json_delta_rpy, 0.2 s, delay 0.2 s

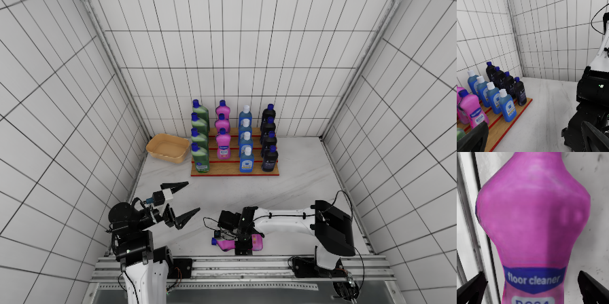R 98 3 45, 1 6 -100, 100 1 1, 92. L 147 179 345, 48 -88 3, -87 -48 -14, 91. Camera -120 54 889, 64 0 -76, 0 -100 -1

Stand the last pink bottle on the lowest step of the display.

{"right": {"position": {"x": -0.3, "y": 0.5, "z": -3.1}, "rotation": {"roll": -0.6, "pitch": 0.3, "yaw": 0.0}}, "left": {"grip": 1.00}}
